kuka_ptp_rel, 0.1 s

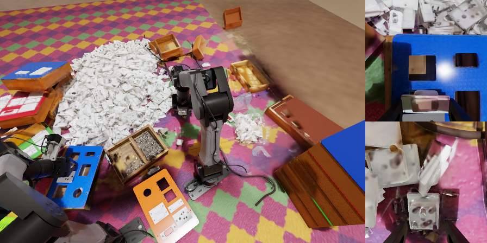R joints -17 106 69 -43 4 16, 349 -307 27, 15 -10 -98, -55 -83 0, 51. L joints 19 94 62 -44 24 50, 333 243 73, 33 -30 -90, -57 -82 6, 57. Camera -108 3 707, 47 -32 -82, -55 -83 0

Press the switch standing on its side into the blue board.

R: PTP_REL {A1 0.00, A2 -0.07, A3 -0.04, A4 0.00, A5 0.00, A6 0.00}
R: GRIP(52.2)
L: PTP_REL {A1 -0.97, A2 0.06, A3 0.32, A4 -0.22, A5 -1.55, A6 -0.81}
L: GRIP(42.6)
